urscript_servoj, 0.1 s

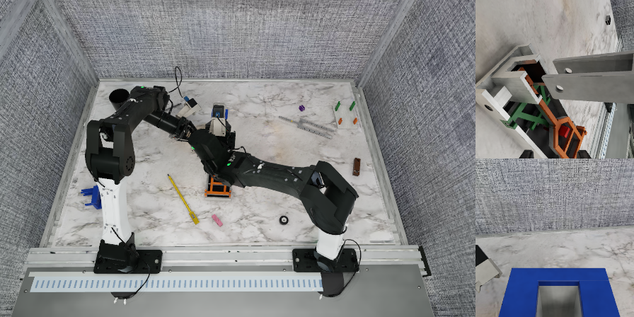R joints 58 105 74 5 57 25, 376 24 219, 97 -5 -23, -6 -100 -3, 27. L joints -8 129 104 -75 59 28, 380 100 114, -21 -83 -51, -41 -40 82, 28. Camera -144 -15 923, 48 -2 -87, -1 -100 2
servoj([1.0063, 1.8407, 1.2928, 0.0923, 1.0009, 0.4293]) # right
rq_move(181) # right
servoj([-0.1461, 2.2520, 1.8168, -1.3024, 1.0253, 0.4923]) # left
rq_move(178) # left

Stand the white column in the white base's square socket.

servoj([1.0070, 1.8635, 1.2631, 0.1154, 0.9935, 0.4230]) # right
rq_move(255) # right
rq_move(177) # left
